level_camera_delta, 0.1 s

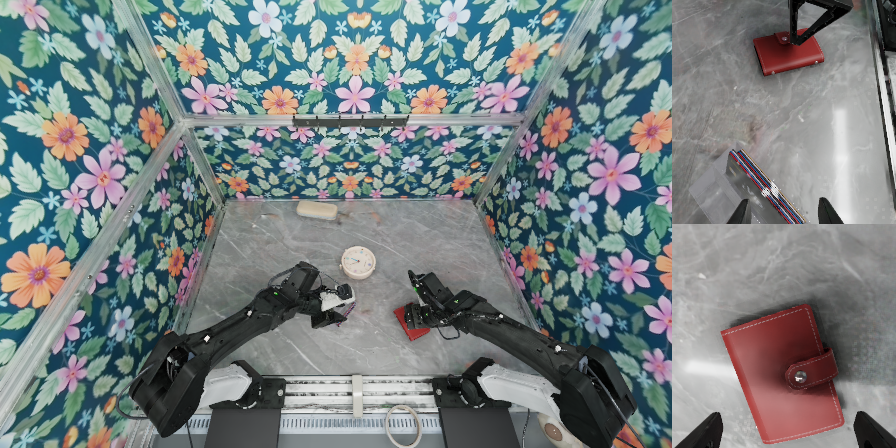R 253 843 300, -11 96 27, 99 8 11, 79. L 12 782 295, 76 64 7, 12 -4 -99, 41. Camera 911, 0 78 62, 100 0 0

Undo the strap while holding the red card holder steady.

R503501496492512502494 L527496511505485495499
